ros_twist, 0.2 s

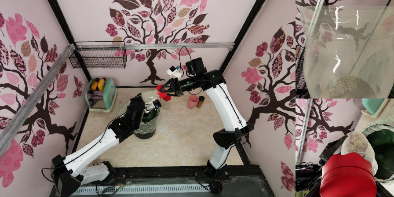R 308 -17 412, 4 90 -44, 42 -41 -81, 66. L 320 91 335, 95 -22 -24, -31 -43 -85, 73. Camera -131 73 881, 65 -1 -76, -2 -100 0

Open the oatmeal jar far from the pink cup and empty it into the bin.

right_twist: {linear: {x: -0.008, y: -0.082, z: -0.026}, angular: {x: -0.15, y: -0.07, z: -0.02}}
right_gripper: {position: 0.026}
left_twist: {linear: {x: -0.001, y: 0.008, z: -0.001}, angular: {x: 0.03, y: 0.00, z: 0.00}}
left_gripper: {position: 0.033}
